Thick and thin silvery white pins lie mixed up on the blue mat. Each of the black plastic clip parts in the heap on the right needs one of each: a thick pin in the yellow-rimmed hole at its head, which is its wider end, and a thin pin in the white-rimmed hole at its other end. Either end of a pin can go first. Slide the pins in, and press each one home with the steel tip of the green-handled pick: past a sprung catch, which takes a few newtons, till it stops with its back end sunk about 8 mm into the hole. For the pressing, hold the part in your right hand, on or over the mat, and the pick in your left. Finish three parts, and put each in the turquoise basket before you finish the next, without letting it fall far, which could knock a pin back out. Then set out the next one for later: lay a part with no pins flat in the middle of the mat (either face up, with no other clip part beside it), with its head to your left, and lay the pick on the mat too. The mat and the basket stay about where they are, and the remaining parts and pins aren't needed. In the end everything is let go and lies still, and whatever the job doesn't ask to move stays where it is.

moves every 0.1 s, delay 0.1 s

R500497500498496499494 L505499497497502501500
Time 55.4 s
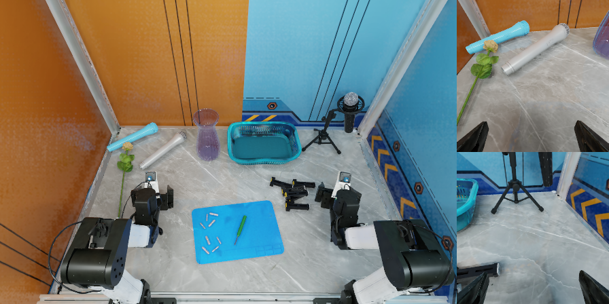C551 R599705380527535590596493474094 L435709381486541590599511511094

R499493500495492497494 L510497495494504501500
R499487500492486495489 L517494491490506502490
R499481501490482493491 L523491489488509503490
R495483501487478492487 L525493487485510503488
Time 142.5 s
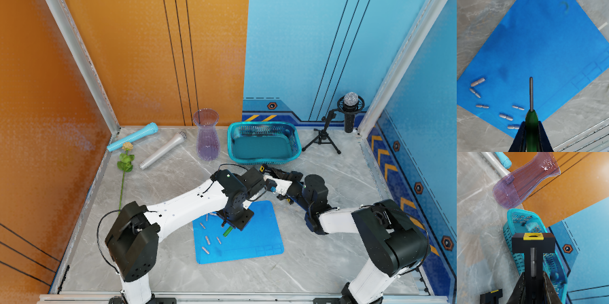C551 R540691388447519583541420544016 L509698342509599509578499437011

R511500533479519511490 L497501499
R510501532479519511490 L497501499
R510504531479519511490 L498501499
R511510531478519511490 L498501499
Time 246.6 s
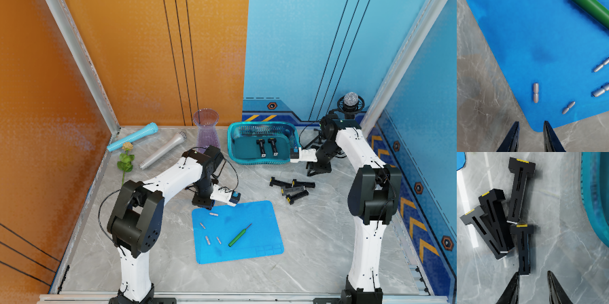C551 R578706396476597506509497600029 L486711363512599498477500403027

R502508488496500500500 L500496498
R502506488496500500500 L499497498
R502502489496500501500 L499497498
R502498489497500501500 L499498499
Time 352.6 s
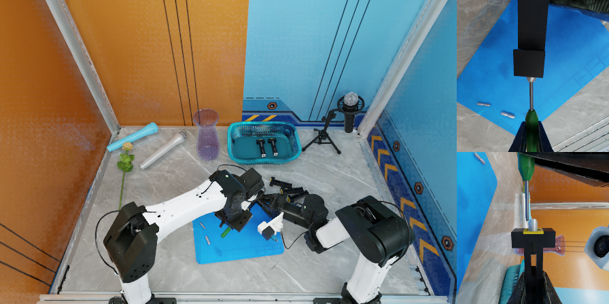C551 R525697362413508548494400505016 L507699341508599508577499436011

R510505507498503499490 L502499501
R509505507497503500490 L501500501
R507505505497502500490 L501500501
R504505503 L501500502
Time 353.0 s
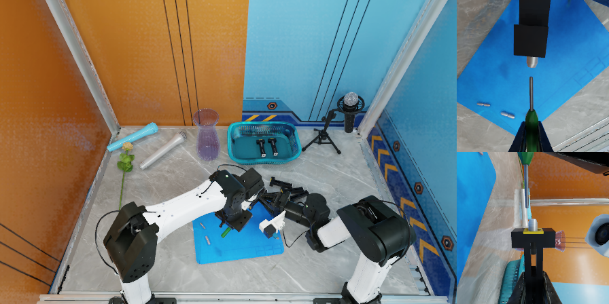C551 R527697364414508551494400505016 L507699341508599509577499436011

R503505502 L501499502
R503505502 L501500502500501500490
R503505502
R503505502
R503505502
R503505502
R502505501
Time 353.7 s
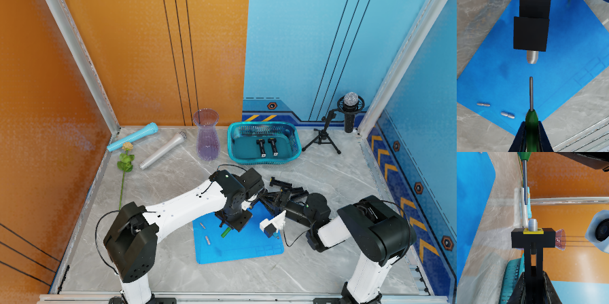C551 R528697364414508551494400506016 L507699341508599509577499436011

R501505500
R500505499
R500505499
R500505499
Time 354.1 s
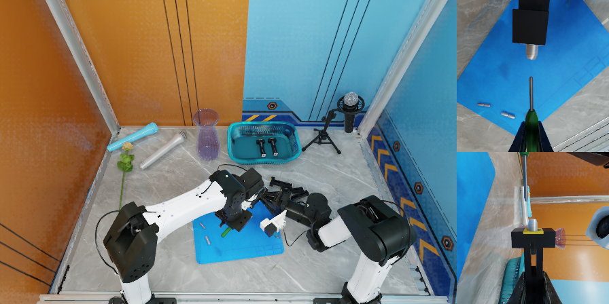C551 R528697365415508552494400506016 L507699341508599509576499435011

R500505499
R500505499
R499505499
R499504500
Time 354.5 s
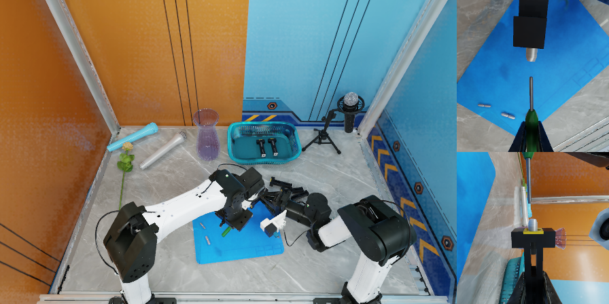C551 R528697365415508551494400506016 L508698341509599509576499435011

R500503500
hold
hold
hold
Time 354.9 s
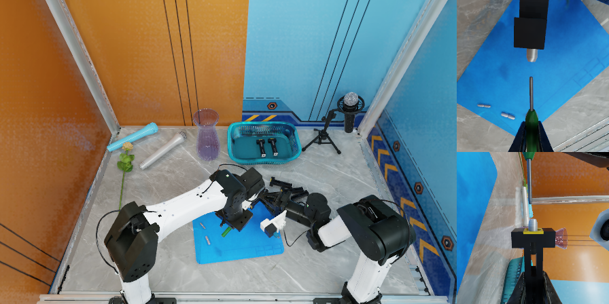C551 R528698365415509551494400507016 L508699341508599509576499435011

hold
R498501499500499499490
R496501497
R495500496501498499490
R493498495502498499490
R494498496503498499490
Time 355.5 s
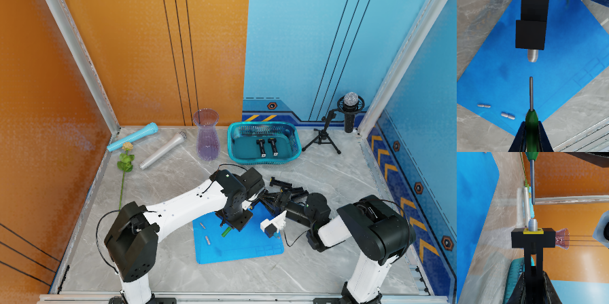C551 R528699364414510551494401508016 L508699341508599509576499435011

R495498497503499499490
R495497497503499499490
R496497498
R496497498
R496497498
R496497498
R496497498
R496497498
R497497499
R499497500
R500497501
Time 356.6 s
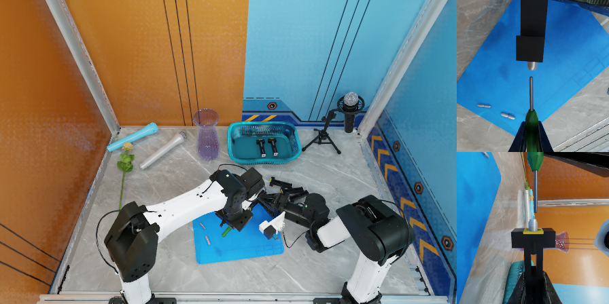C551 R527699363414510549492401507016 L508699341508599509576499435011

R500497501
R500497501
R500497501
R500497501
R500497501
R500497500
R500497500
R500498500
hold
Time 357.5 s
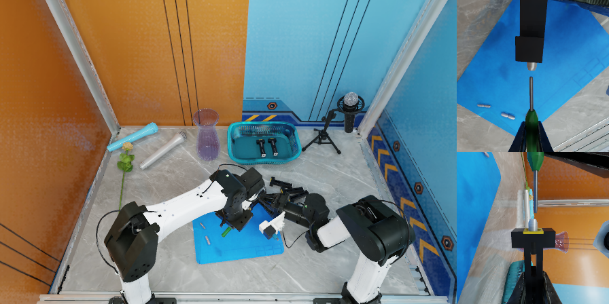C551 R527699363414510550492401506016 L508699341508599509576499435011

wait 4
R500498500499500501490
R500498500498500502490
R497498498498499502490
R495499496
R493498495499498501490
R493498494499497501490
R494499493499496501490 L503499502502500499490
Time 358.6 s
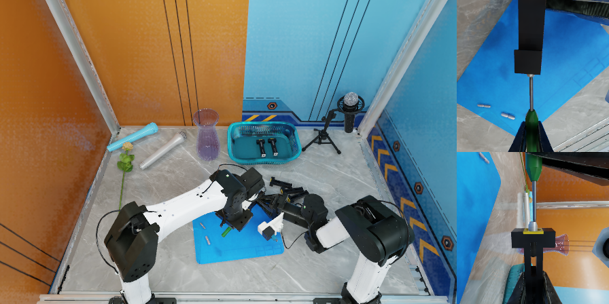C551 R525699362413510548493401507016 L508699341508599509576499435011

R492499491499495501490 L506498505503500497490
R493499491499495501490 L506498505503500497490
R491499489499494501490 L507497508504500496490
R491499488498493501490 L510496510505500495490
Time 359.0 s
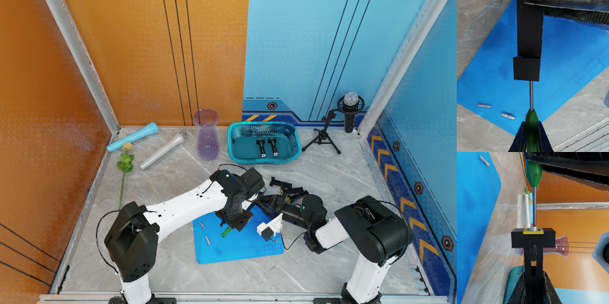C551 R524699361413510547492401507016 L508699341508599509576499435011

R490499486498492501490 L511495512505500494490
R489499484498491501490 L512494512506500494490
R489500483498491501490 L513493513506500494490
R487500480498489501490 L515492515507500493490
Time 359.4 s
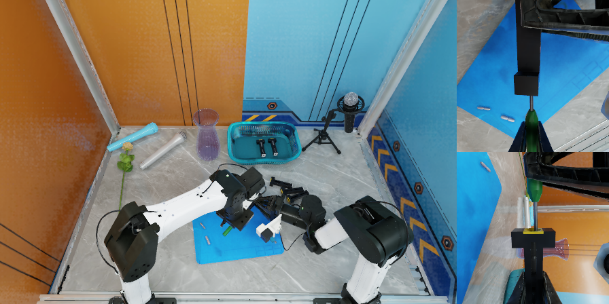C551 R523699360412510546492401507016 L508699342510599510576499435011

R487500479498488502490 L518491517508500492490
R486500477498487502490 L521490520510500490490
R486499476498487502490 L522489521510499490490
R485499475498486502490 L524488523511499489490
R484500473498485502490 L526487525512500488490
R484500471498484502490 L527486527513500487490
R484500471498484502490 L527486527513500487490
R484500471498484502490 L527486527513499487490
R484500471498484502490 L527486527513499487490
R484500471497484502490 L527486527513499487490
R484500471498484502490 L527486527513500487490
R484500471498484502490 L527486527513500487490
R484500471498484502490 L527486527513500487490
R484500471498484502490 L528486527513499487490
R490499480498489502490 L520489519509500491490
R496499490499494502490 L512493511506500494490
R506499501499499501490 L507496506503500497490
R516498512500504501490 L501499501501500499490
R522498518500508501490 L497500497499500501490
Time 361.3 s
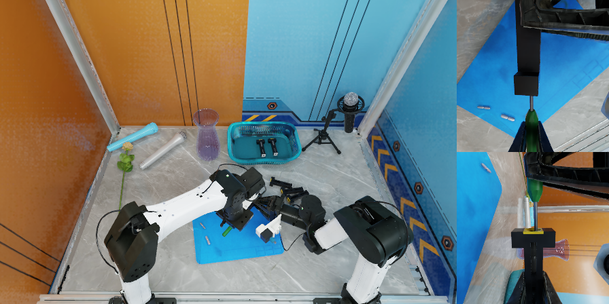C551 R523699360412510546492401507016 L508699342509599510576499435011

R527498521495512504490 L497501497
R528498521490514508490 L497501497
R528498521486516512490 L498500498
R527498522484518514490 L497500498
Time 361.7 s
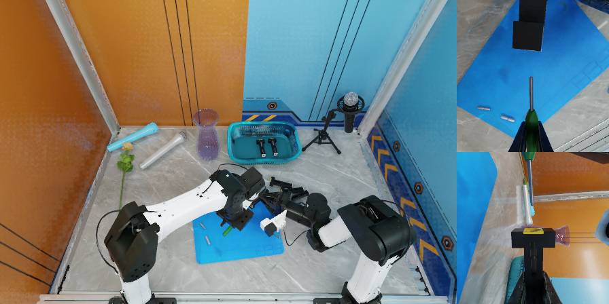C551 R529698365416510553495401510016 L508698342510599510576499435011

R522497525483519515490 L498500498
R517497527481519515490 L498500498
R511495532481519515490 L498500498
R506492536481520515490 L497500498
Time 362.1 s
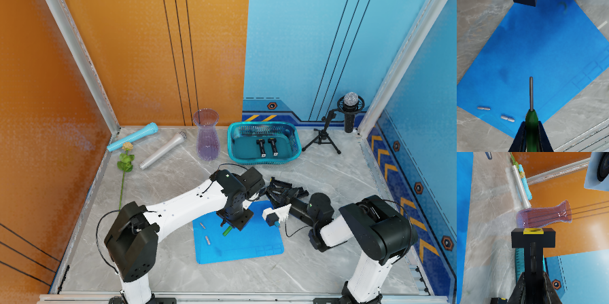C551 R535698372425509566512404526016 L508698342510599510576499435011

R502489537481520515490 L497500498
R500490535480520515490 L498500498
R500493535480520515490 L498500498
R501496535479521515490 L498500498
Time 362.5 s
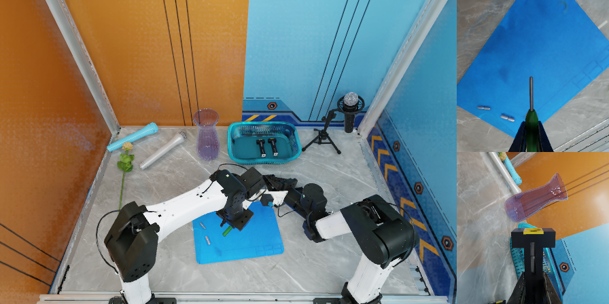C551 R534694381435511575527411536016 L508699342510599510576499435011

R501497535479521515490 L499500499
R498494534480520516490 L500500499
R496492534481520516490 L502500497
R496493534481520516490 L503500496500503499490
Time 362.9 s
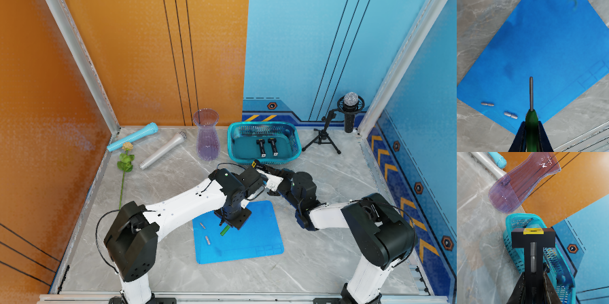C551 R533691392450519585548425545016 L506699342507599510578501437011

R501504533479521515490 L503500497
R503512533478521514490 L503500497
R502518532477520513490 L502500498
R501519532477520513490 L502500498
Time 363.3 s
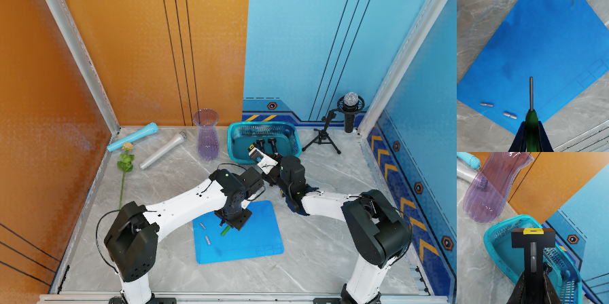C551 R531685401461523589565438544016 L507699342507599510577501437011

R500517531477520514490 L502500498
R500517531478520514490 L502500498
R500519530478520514490 L502500498
R500521529477520513490 L501500498
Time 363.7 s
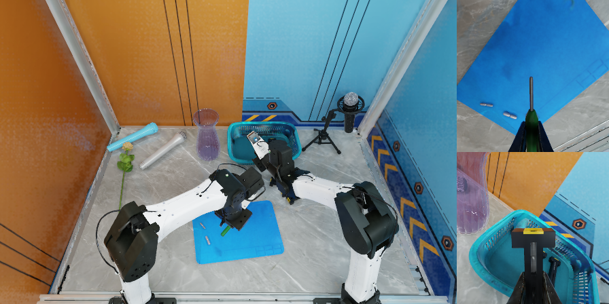C551 R529686412472535590580456542016 L507699342507599510577501436011

R500523528477520513490 L510508497500502499490
R500523527477520513490 L518515495499503500490
R502524523478519512490 L527524493499504500490
R503525520479518510490 L532531492499504501490
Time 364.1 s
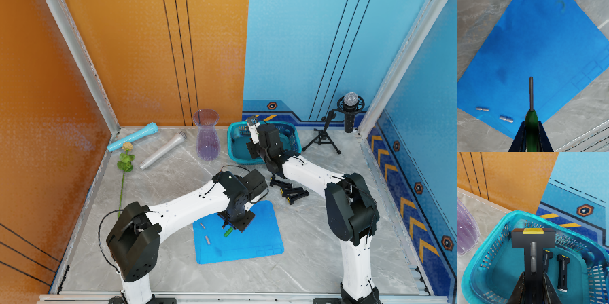C551 R526686424483548586592477532016 L510701341508599510575500433011

R505525514482516508490 L531526495
R506527513482516508490 L533525497501501498490
R506528513482516508490 L534524499502501497490
R506526512484514508490 L530522501502500497490
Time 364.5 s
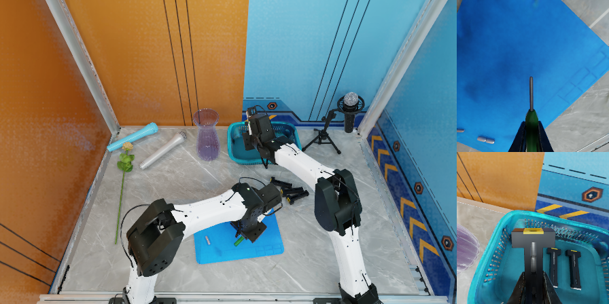C551 R524688430488559580597491521016 L519711337507600507570501429011

R508537513485512505490 L521520501
R510549514485509502490 L513517504501498498490
R510553517486507500490 L508514504501497498490
R511558513488505499490 L504516503
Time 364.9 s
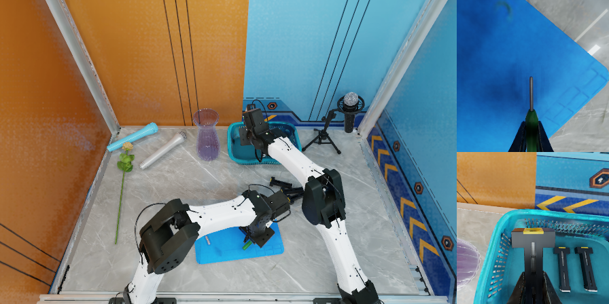C551 R522694435491566575599499513016 L526717337509599508569500427011

R511553507490503499490 L501518501
R509544504492502500490 L498519500
R507535506495502501490 L497519499
R506527506496502501490 L497514500
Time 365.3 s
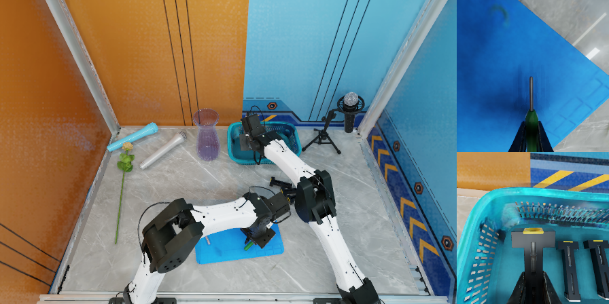C551 R523707437494572569599498511016 L527720337510599509569499428011

R507523506497502501490 L498510500
R507520506 L498507500
R507519506 L497507499
R507521506 L496507499
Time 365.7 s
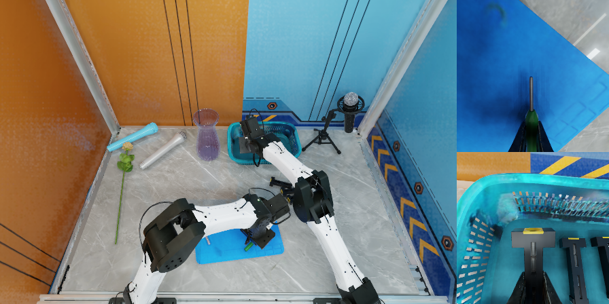C551 R523711437494573568599498511016 L527722337510599509569499428011

R508525504 L496507499
R508529503 L496507499
R509530503 L496507498
R508522505 L496507498
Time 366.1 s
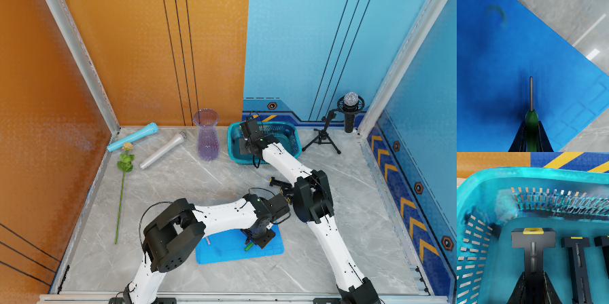C551 R523714437494574567599498511016 L527721338511599509569499428011

R507518505 L496507498
R507517505 L496507498
R508518504 L496507498
R508518503 L496507498
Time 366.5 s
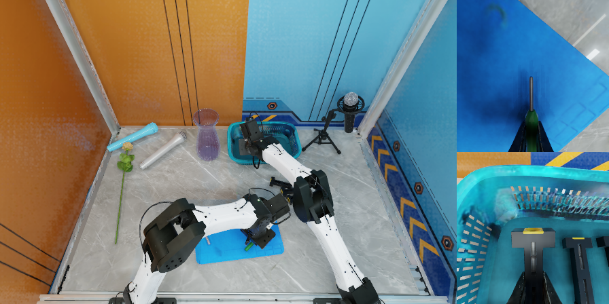C551 R523715438494573568599499511016 L527722337510599509570499428011

R508518503 L496505499
R508518503 L498502500
R508518503
R508518503
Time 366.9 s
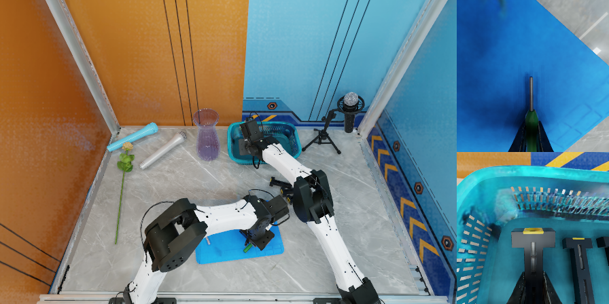C551 R523714438494573568599499511016 L526723337509599508570500429011

R508518503
R508518503
R508517503
R505511502
R501504501
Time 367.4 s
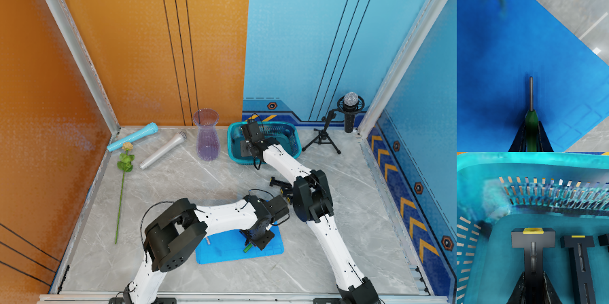C551 R525718438495574567600499509016 L526723337509599508570500429011

R500504499
R500503499
R499504499
R500504499
R500504499
R500504499
R500504499
R500504499
R500504499
R500504499
R500504499
R500504499
R500503499500500500515 L500500500500500500517
R500503499500500500515 L500500500500500500517
R500503498499500500513 L500500500500500500514
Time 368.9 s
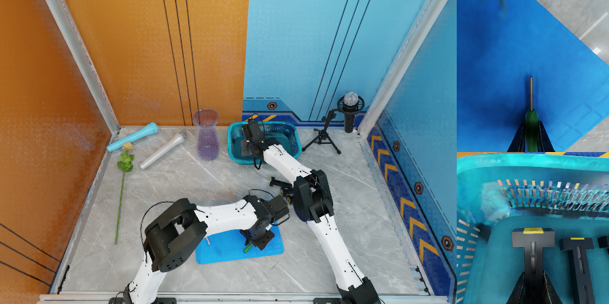C551 R525718439494573568600500509017 L526723337509599508570500429013

R500498499
R499496500
R499496500
R500482500 L500486500
R500467499 L500472500
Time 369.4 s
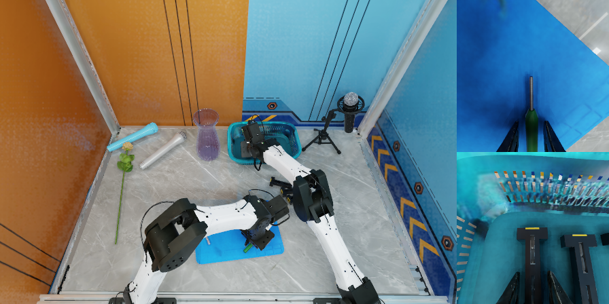C551 R525720439494574567600500509029 L526723337509599508570500429027

R501446492504499500500 L500450501502497499500
R503430484507500501500 L499431502503494498500
R507438477505495499500 L483437501504491497500
R505434482506491499500 L466450501505490497500
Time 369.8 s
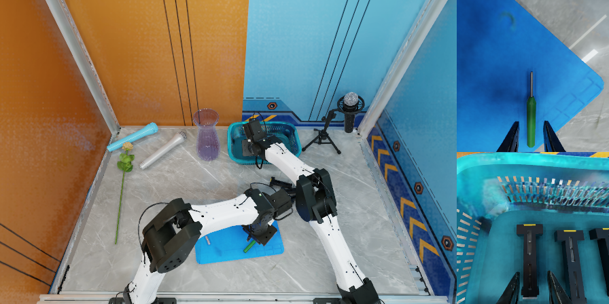C551 R527714435495576565600499509029 L528713338510599509573499431027

R502440487506488499500 L453469500504490500500
R504457486502485497500 L449482503503490501500
R508472483499483496500 L450487506504490500500
R510477481497482495500 L452487506505491499500
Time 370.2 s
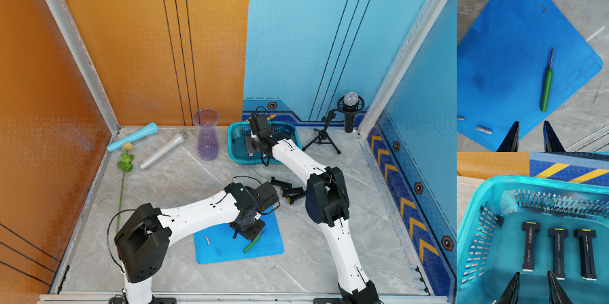C551 R528703431490574566599498517029 L517704337511599512578499437027

R511476479497481495500 L454485507506491498500
R509472478497481495500 L456484508507492497500
R508471476497480495500 L456486509507492497500
R508472476496480495500 L456487508507493497500
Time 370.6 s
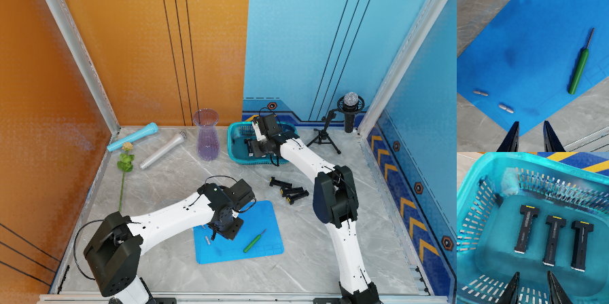C551 R533705426485579559595494531029 L501702337509599514584500446027

R509476474496479495500 L456487508507493498500
R510479473495480495500 L457488508507494498500
R511480472495480495500 L456488508507494498500
R509479473495479495500 L455489507506495499500
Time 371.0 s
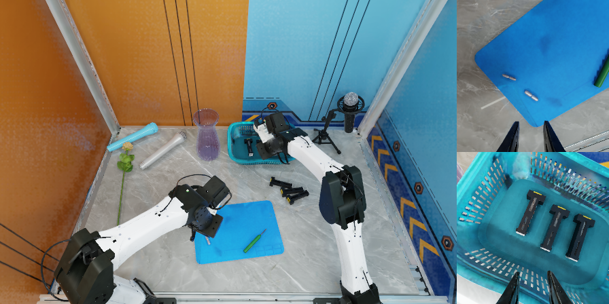C551 R537703420479584550587492549029 L484700339510598519590499457027

R509479472495479495500 L455489506506495499500
R510480471494479495500 L456490504506496499500
R510479471494479496500 L456491502505497499500
R510478471495479496500 L456491501504497499500
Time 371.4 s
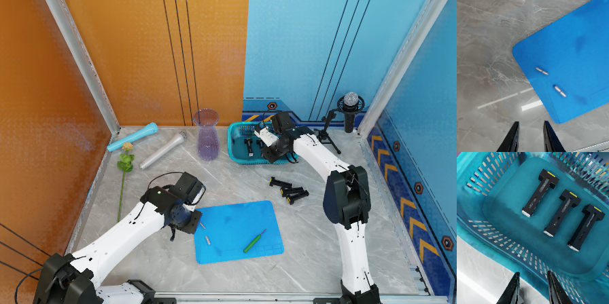C551 R540704414477589539577492563029 L469697341509596526594500466027

R509476472496479496500 L457492501503497499500
R508474473497479497500 L458493499503498498500
R508475473496479497500 L459493498503499498500
R510478471495477496500 L474494497503502499500
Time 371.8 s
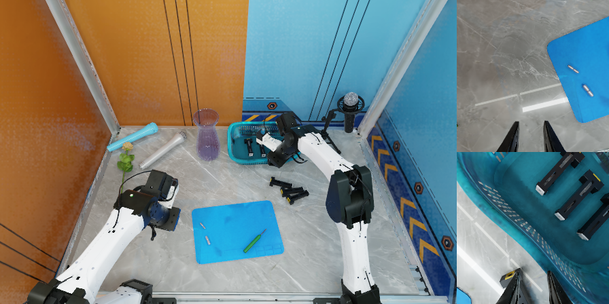C551 R544706408476593528565494576029 L453696343507595530597500477027

R513480468494474495500 L491495498502505499500
R514485466492473495500 L503497497501507499500
R513488466491473495500 L503497498501505499500
R509489472493478496500 L503497498501504499500
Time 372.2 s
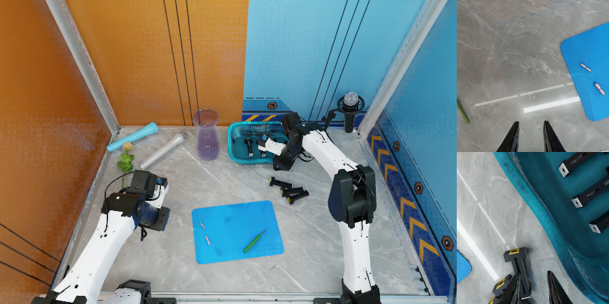C551 R548706402476595518550496587029 L448695343507595531597500477027

R504496477494484498500 L502497498501503499500
R501503481495489499500 L502497498
R500506484496493500500 L502497498
R500507485496495501500 L502497499
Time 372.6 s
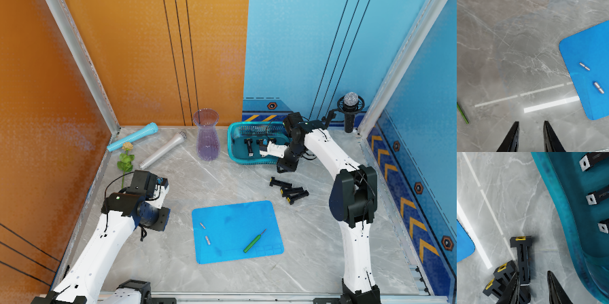C551 R551706398478597512535497594029 L448695342508595531597500476027

R499504489497496501500 L502497499
R499499492499496502500 L502497499
R499499492499497502500 L502497499
R499501491498497502500 L502497499
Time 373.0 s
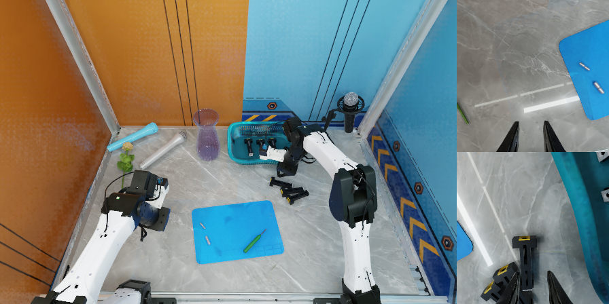C551 R551710397479597509533498594029 L449695342508595531597500476027

R499496492498497502500 L502497499
R498492493499497502500 L501498499
R498492492499498502500 L500498499
R498491492498498502500
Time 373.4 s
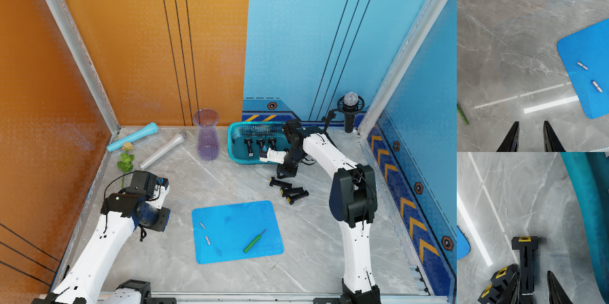C551 R551712397479597509533498594029 L449695342509595531597499474027

R499491491498498502500
R499490491498498502500
R498490491498498502500
R498490491498498502500
R498490491498498502500
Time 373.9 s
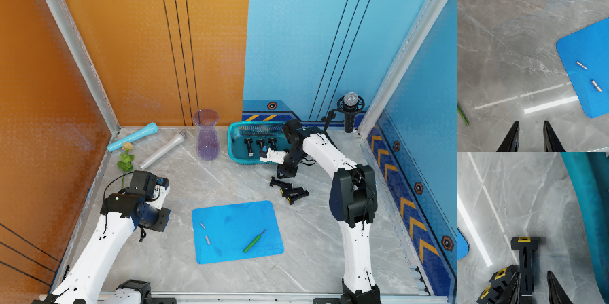C551 R551712397478597509533498594029 L449694342509594532596499474027

R498490491498498502500
R498490491498498502500
R499490492
R500491493
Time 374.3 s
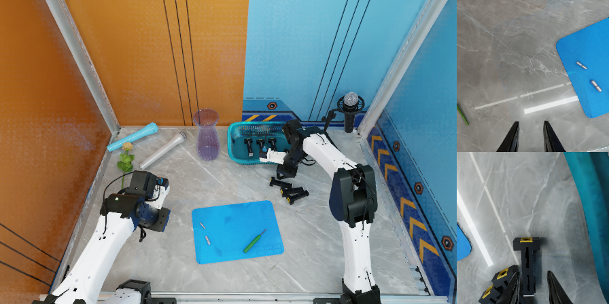C551 R551712396478597508532500595029 L449694342509594532596499474027

R500491496
R500490498
R500491498
R500491499
R500490499
R500490499
R500491499
R500490499
R500490499
R500490499
R500491499
R500491499
R500491500
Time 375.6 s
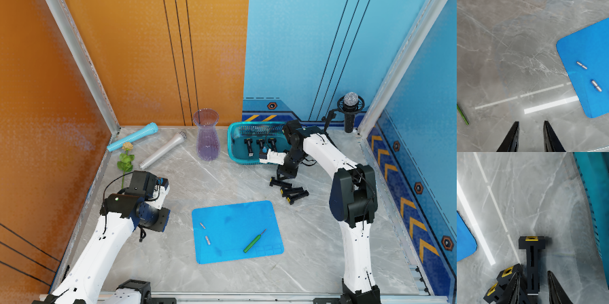C551 R551712395477597506531501595029 L449694342509594532597499474027

R500493499
R500494499
R500494500
R500494500
R500499500
R501504500
R501512501
R501516502
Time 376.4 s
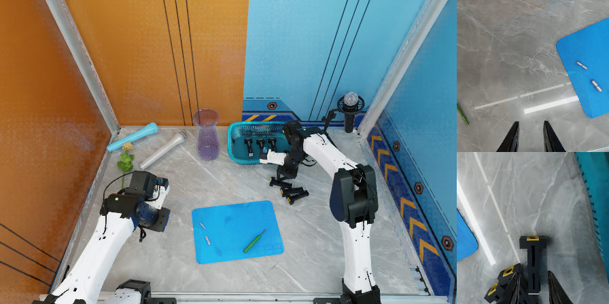C551 R551713394477597506531502595029 L449694342509594532597499474027

R500512504
R499511505
R499511505
R500510504
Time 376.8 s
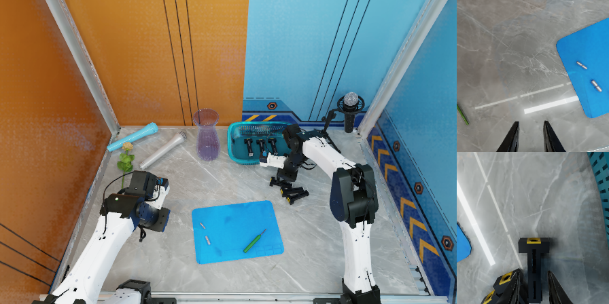C551 R551716394477597506531502595029 L449694342509594532597499474027

R500511503
R500510503
R500512502
R500513502
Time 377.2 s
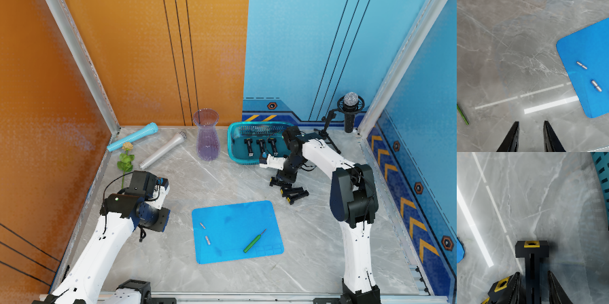C551 R551719394477597507531501595029 L449694342509594532597499474027

R500513502
R499514502
R500513501
R500511501
